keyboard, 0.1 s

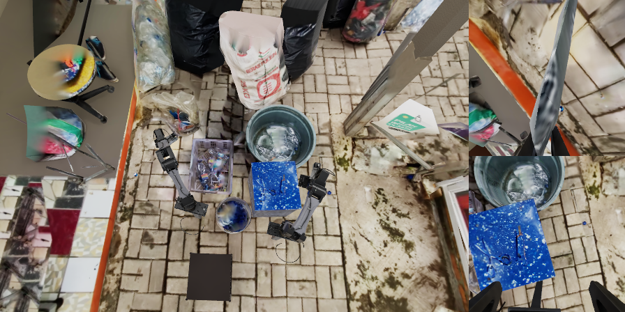R 425 1443 407, 12 88 46, 97 -1 -23, 92. L -543 1812 788, -35 88 33, 60 48 -64, 14. Camera 1748, 0 93 36, 100 0 0

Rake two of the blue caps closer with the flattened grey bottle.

L> a5 f9 w4 e1 j1 x14
